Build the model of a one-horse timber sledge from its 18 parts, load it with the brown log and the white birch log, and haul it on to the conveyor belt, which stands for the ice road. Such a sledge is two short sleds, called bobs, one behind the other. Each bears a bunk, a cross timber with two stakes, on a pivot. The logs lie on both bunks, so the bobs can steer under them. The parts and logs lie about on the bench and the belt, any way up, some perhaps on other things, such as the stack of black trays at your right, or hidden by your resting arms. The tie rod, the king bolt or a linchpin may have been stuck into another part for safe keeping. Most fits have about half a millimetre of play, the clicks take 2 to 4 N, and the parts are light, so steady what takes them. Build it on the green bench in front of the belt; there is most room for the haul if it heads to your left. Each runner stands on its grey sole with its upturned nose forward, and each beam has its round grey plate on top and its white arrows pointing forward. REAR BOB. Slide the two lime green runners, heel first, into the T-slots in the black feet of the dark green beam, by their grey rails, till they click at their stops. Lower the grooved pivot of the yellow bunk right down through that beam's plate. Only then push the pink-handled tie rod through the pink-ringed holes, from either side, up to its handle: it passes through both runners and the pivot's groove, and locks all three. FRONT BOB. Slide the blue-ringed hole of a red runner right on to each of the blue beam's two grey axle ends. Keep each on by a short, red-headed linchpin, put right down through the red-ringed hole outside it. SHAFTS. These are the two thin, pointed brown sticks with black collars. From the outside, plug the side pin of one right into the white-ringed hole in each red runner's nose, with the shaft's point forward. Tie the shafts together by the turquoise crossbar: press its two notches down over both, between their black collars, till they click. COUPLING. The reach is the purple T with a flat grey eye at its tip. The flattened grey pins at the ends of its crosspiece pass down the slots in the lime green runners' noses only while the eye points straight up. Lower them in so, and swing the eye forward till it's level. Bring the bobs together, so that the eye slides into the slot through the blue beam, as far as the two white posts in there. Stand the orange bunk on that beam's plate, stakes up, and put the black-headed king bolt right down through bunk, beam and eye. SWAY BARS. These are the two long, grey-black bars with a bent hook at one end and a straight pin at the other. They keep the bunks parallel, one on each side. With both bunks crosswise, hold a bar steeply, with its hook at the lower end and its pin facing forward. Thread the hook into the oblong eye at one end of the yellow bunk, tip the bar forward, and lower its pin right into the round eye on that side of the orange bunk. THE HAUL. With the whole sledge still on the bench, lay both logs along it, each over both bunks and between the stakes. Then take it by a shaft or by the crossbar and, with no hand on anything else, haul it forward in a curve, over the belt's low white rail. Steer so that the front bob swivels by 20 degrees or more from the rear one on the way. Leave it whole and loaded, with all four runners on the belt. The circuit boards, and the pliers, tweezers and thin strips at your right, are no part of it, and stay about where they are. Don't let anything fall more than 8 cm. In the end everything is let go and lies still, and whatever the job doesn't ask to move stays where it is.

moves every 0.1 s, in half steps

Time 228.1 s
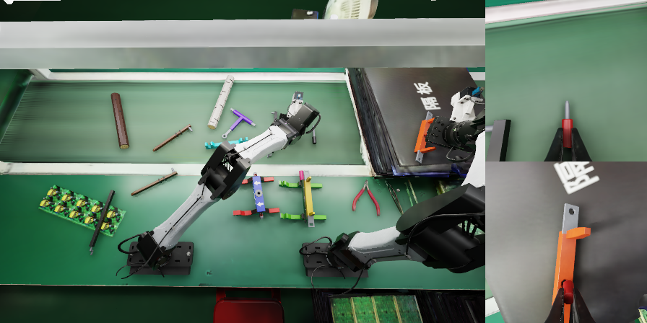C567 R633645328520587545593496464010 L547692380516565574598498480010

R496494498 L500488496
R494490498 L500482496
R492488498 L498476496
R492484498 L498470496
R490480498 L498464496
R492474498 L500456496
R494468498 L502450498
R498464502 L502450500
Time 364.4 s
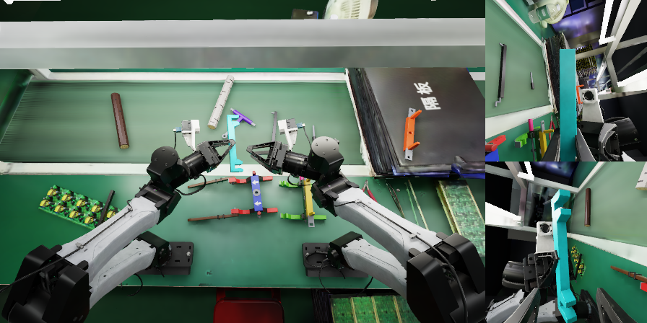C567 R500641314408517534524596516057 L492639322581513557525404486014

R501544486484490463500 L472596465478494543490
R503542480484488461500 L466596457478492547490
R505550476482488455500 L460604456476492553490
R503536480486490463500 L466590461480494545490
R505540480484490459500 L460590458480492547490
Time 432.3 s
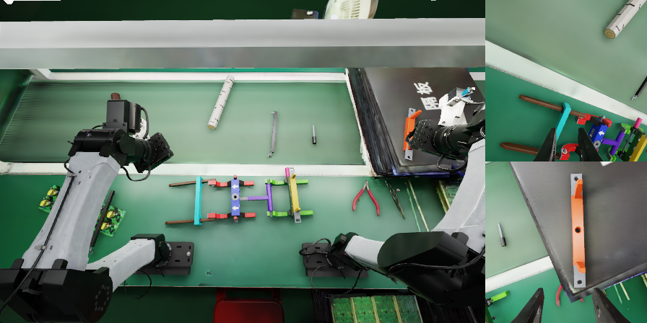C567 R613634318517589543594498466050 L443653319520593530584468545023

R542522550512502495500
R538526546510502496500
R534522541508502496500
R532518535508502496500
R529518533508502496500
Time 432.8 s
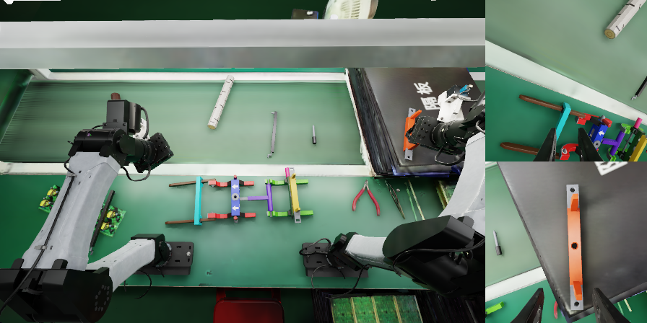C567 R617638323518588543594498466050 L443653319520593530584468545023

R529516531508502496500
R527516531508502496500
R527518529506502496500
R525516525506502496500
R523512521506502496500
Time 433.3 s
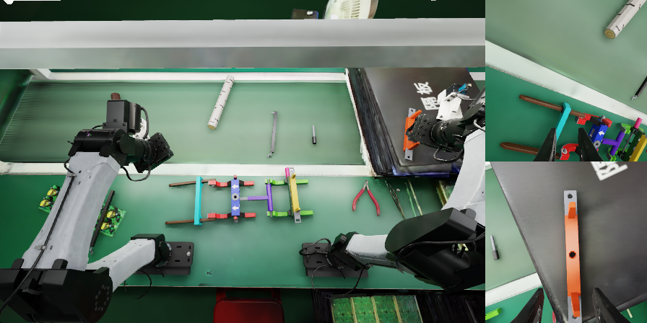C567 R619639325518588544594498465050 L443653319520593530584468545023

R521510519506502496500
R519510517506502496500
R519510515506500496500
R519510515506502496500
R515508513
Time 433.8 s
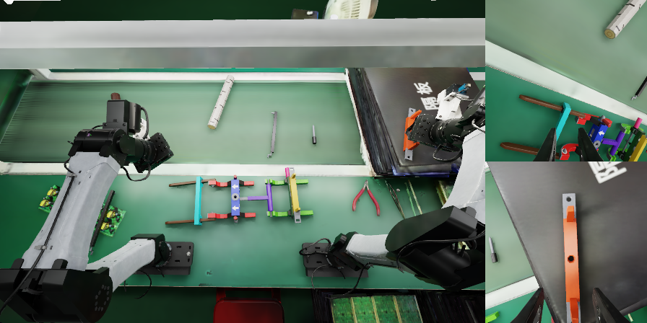C567 R620641327519587545594498465050 L443653319520593530584468545023

R513502511
R508498506
R504498502
hold
hold
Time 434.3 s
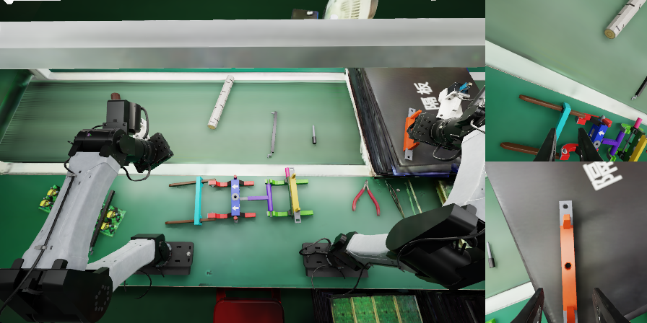C567 R621641328520586547594497465050 L443653319520593530584468545023

hold
hold
R504516504500496500488
R508528510502494498488
R509530512502494498493
R507526512502494498500
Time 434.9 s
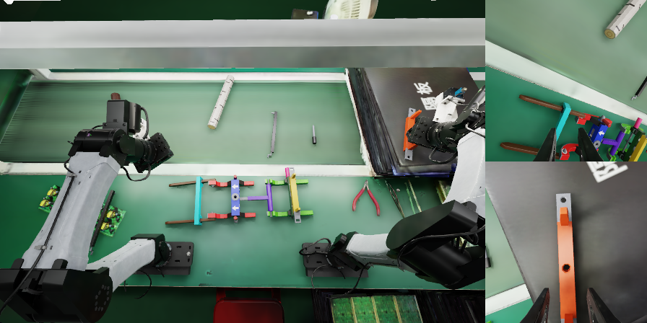C567 R622645328520587546594497465039 L443653319520593530584468545023

R505520512502494498500
R502518510502494498500
R502518508
R500518506500494500500
R500518506
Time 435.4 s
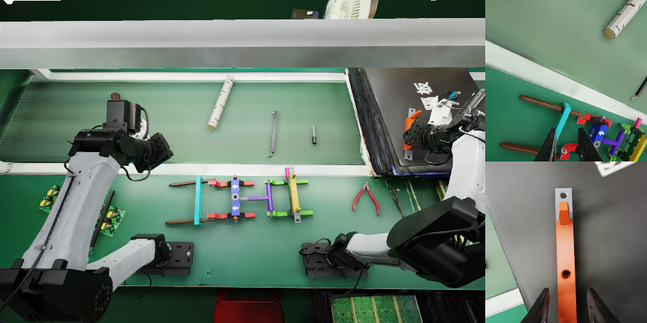C567 R622649329519587546594497466039 L443653319520593530584468545023

R498518506
R498514506498494500500
R498508506
R498502506
R498498506
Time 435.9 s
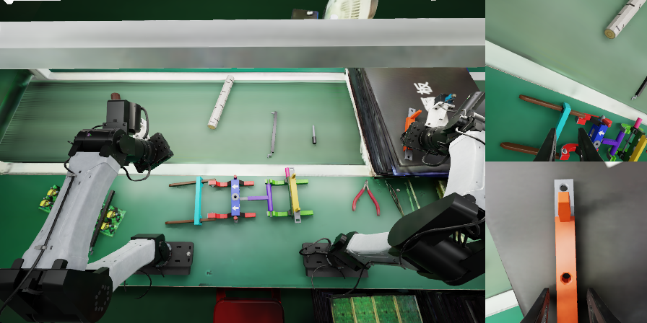C567 R622651329518587545594498466039 L443653319520593530584468545023

R498496506
R498496506
R498496506
R498496506
R500494504
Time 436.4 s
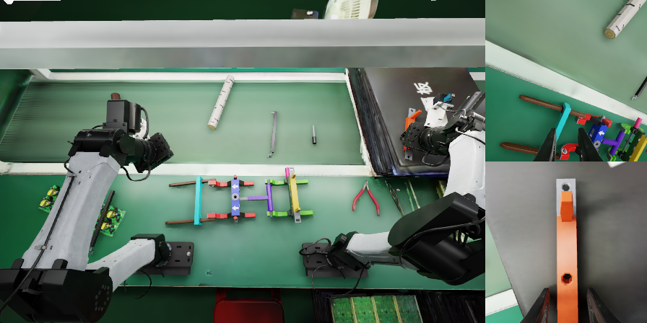C567 R622652329518588545595497468039 L443653319520593530584468545023

R500494504
R502494502
R502494502
R502496502
hold
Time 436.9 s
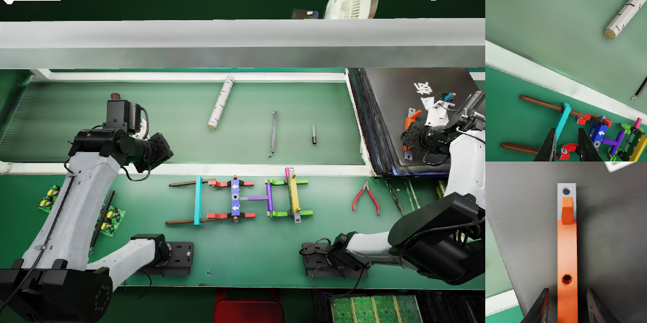C567 R622651329518587546595497468039 L443653319520593530584468545023

hold
hold
R500500500500502500462
R500500500500502500462
R500500500500502500483
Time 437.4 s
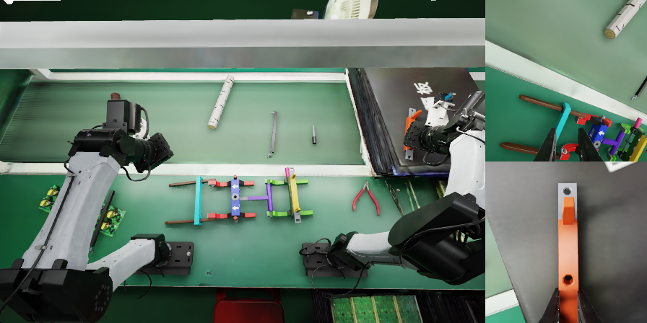C567 R622651329518587546595497468017 L443653319520593530584468545023

R502500498500502500484
R502500498500502500484
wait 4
R486476491
R473454483498504502490
R447452472496502500490
R422456465
R406472458496498500490
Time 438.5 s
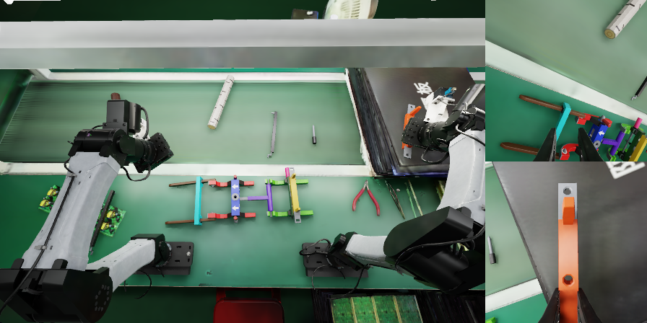C567 R617645328519587546595497468017 L443653319520593530584468545023

R432492461494500502490
R436506459492502504490
R432512457490502502490
R414508454492500502490
R436500463
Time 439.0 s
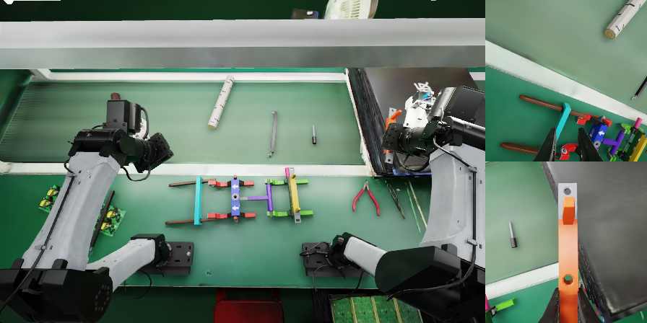C567 R599642323516587547596498471017 L443653319520593530584468545023

R442500461494502500490
R438504459492504500490
R422508455492502500490
R416502452494502500490
R422500451496504498490
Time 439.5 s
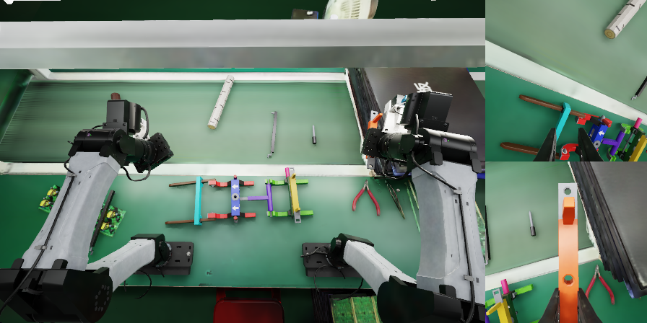C567 R584640318514587548597498475018 L443653319520593530584468545023

R426500453496506498490
R428504457496506498490
R430508459496508498490
R430510461496508496490
R461512468496510496490
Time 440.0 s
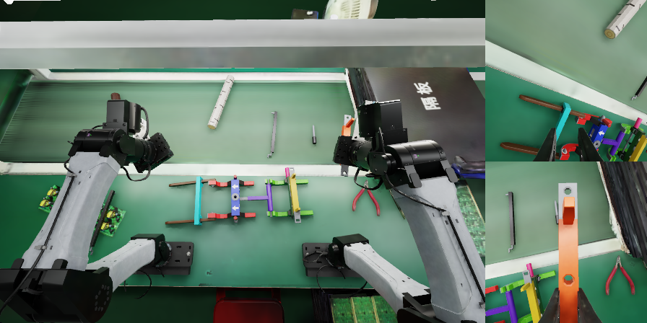C567 R565638313511586549598499480018 L443653319520593530584468545023

R465514470498510496490
R461516472500508496490
R437520469500500496490
R455518476
R461524478500506496490
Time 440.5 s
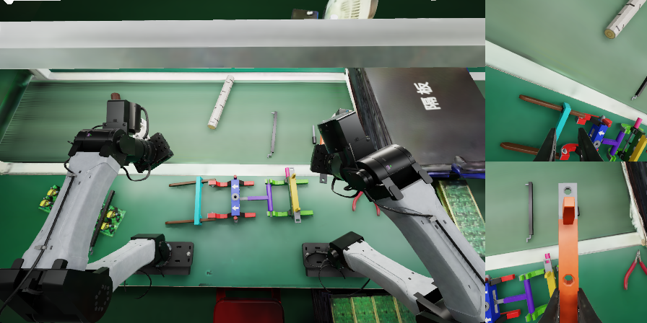C567 R551639310508586550599500484018 L443653319520593530584468545023

R457534478500506496490
R443540475500502496490
R457532482
R457532486504504496490
R453536486504504496490
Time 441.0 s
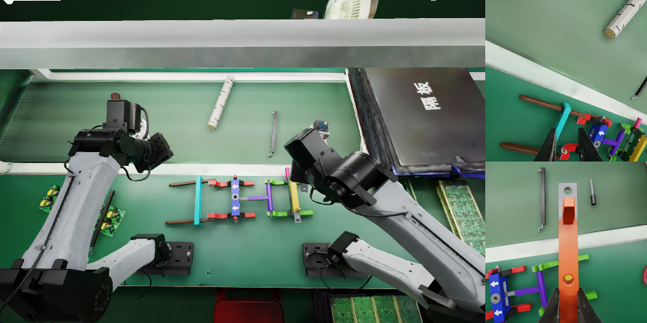C567 R539645305506587549599501487018 L443653319520593530584468545023

R441544481504498494490
R459536488504502496490
R459536488504502496490
R455536486506502496490
R443544481504498494490
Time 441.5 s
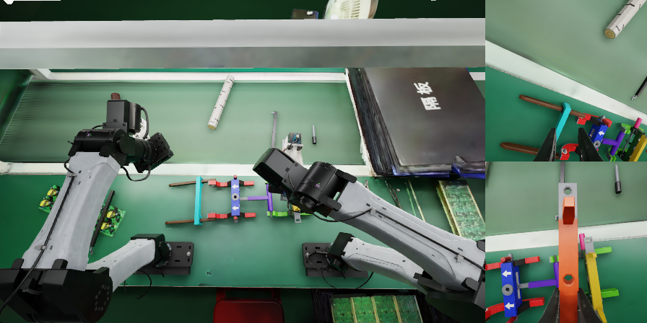C567 R525652301503587549600501493018 L443653319520593530584468545023

R459538486504500494490
R461534488504502494490
R457534486506502496490
R445542482506498494490
R460530490506500496490
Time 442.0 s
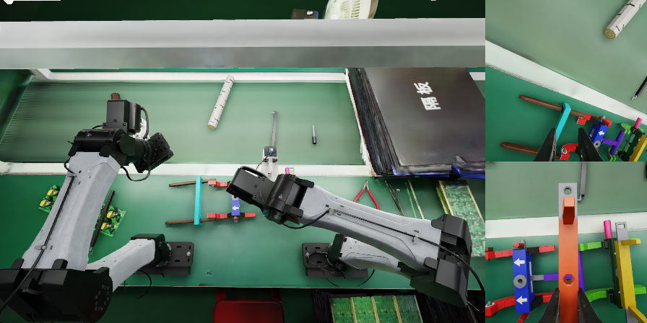C567 R513661296502588547600499497018 L443653319520593530584468545023

R458528492508500496490
R452526490508498496490
R437532485508496496490
R454520492508498498490
R452518494508498500490
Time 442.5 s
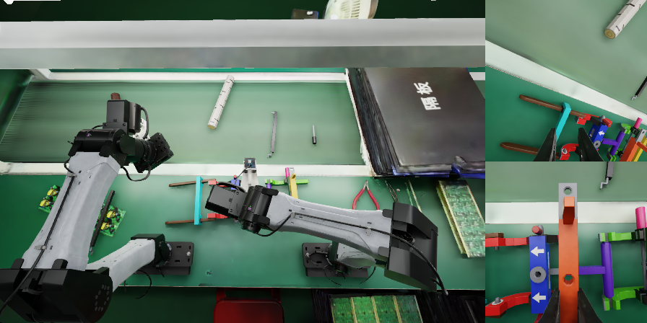C567 R503668292502589546600498500018 L443653319520593530584468545023

R454516496508498500490
R448520492508496498490
R456520492508496496490
R470514497508498496490
R484512501508498496490
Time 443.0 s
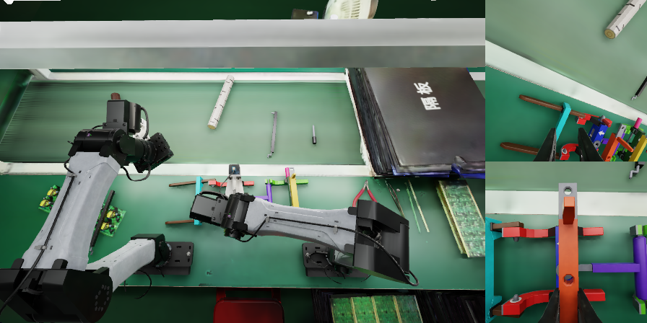C567 R492673289499589546600499503018 L443653319520593530584468545023

R496516504508500494490
R504518502508500492490
R506518502508500490490
R510518502508498490490
R512518501507498488490
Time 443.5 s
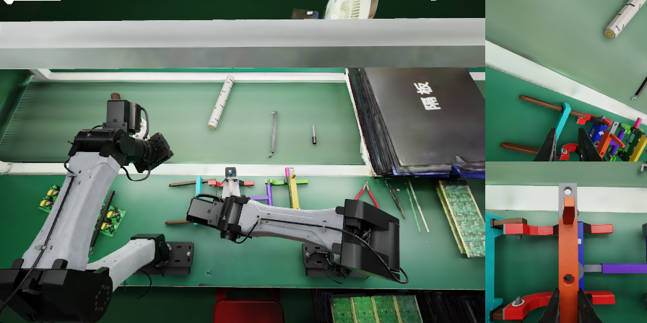C567 R489676289499589546600499504018 L443653319520593530584468545023

R512520501507498488490
R516520501505498488490
R518514503505500488490
R520508503506500490490
R520508503506500490490
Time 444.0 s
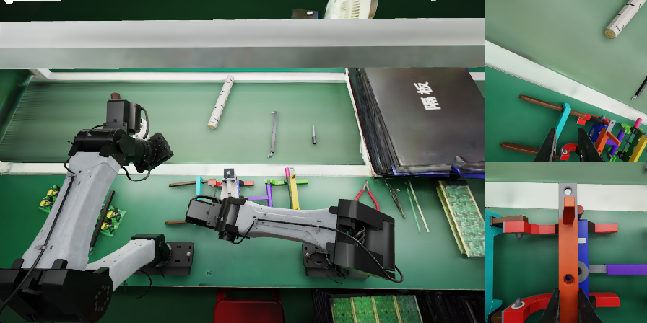C567 R489678289499588547600499504018 L443653319520593530584468545023

R520508503506500490490
R520508503505500488490
R520508503506500490490
R518508501504500490490
R514504501504500494490
R506500500
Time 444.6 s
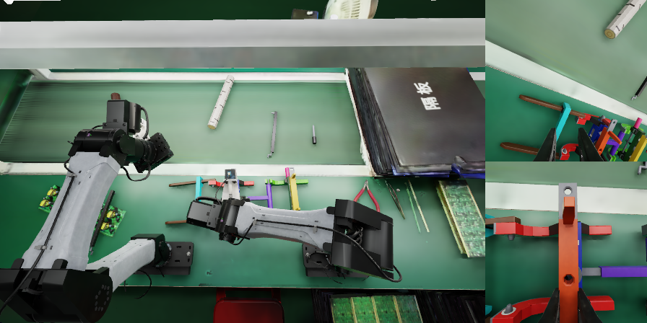C567 R491679289502587549600495504018 L443653319520593530584468545023

hold
hold
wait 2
R500504500
R500508500
R500510500
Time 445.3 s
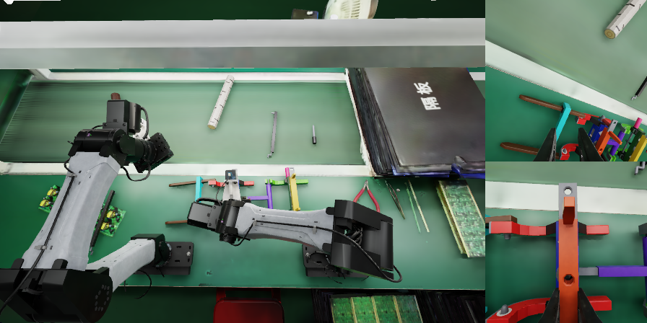C567 R492679289504587549600493504018 L443653319520593530584468545023

R500512502
R498508502
R496506502
R496506500
R496504500
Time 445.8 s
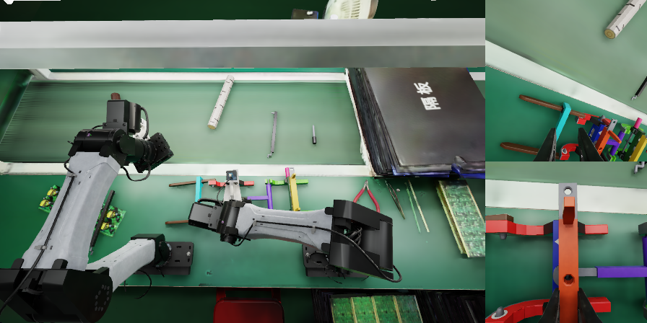C567 R492680289504587550600493504018 L443653319520593530584468545023

R496504500
R496504500
R496504500
R496504500
R498504500
R498504500
R498504498
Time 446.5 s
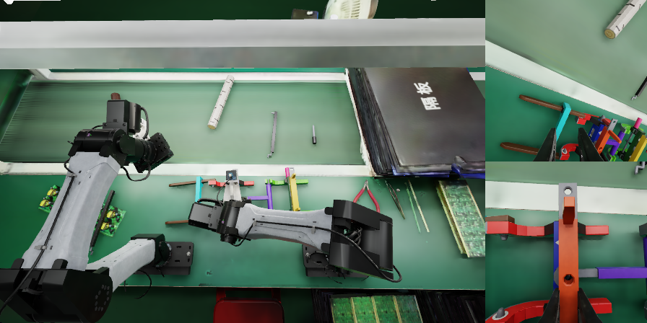C567 R492680289504586550600494504018 L443653319520593530584468545023

R498504498
R498504498
R498504498
R498504498
R496500496
R494498496
R494498496
R494498498
R494498498
R494498498
R494498498
R494498498
R494498498
R496498498
R496498498
R498498498
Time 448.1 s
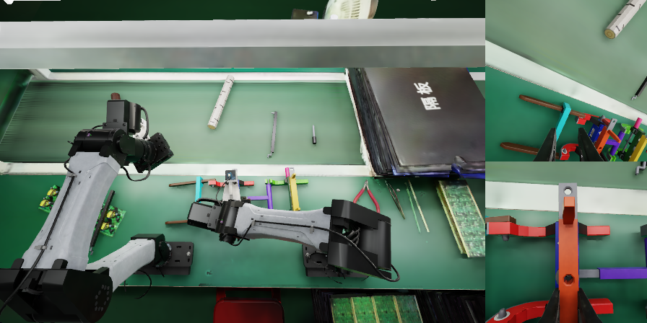C567 R491680289504586550600493504018 L443653319520593530584468545023

R498498498
hold
hold
hold
hold
hold
hold
R504504498498498500490
R506508496496498498490
R506510496
R506510496
R508512496
R504506498498500500490
R502502498500500500490
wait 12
